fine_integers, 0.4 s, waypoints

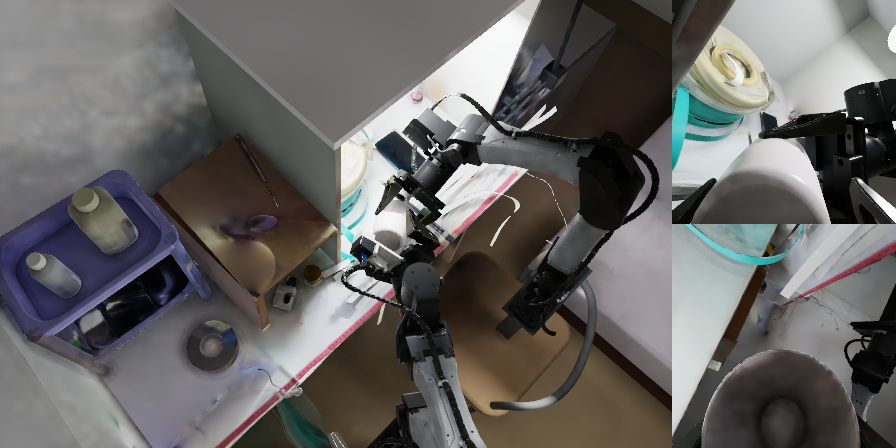R 294 -1 192, -3 91 -42, -87 -24 -43, 69. L 275 21 216, 82 -54 -20, -22 -61 76, 92. Camera 31 398 1131, 32 -30 -90, -68 -73 0
29405,-131,19161,-18073,10303,6992,6857,27492,2111,21602,19143,2851,11752,9209

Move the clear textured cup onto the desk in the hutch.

29304,-29,19512,-17917,10158,7148,6364,27303,2184,20789,19375,2866,11637,9314
